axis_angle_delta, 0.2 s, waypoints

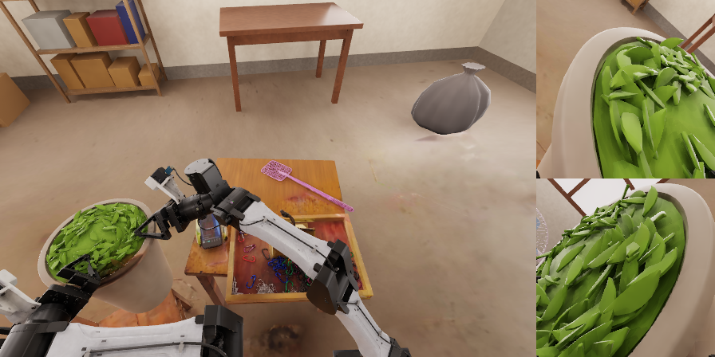R 262 331 341, -23 94 -23, 81 5 -59, 92. L 140 451 344, 88 31 -35, 46 -70 54, 95. Camera -48 47 827, 68 -1 -73, -2 -100 -1

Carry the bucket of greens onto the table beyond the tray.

right position: -2.8 -4.1 7.5; rotation: 0.82 -0.52 0.22 3.6; gripper: 9.1
left position: 4.0 -7.8 6.4; rotation: 0.08 -0.43 -0.90 13.1
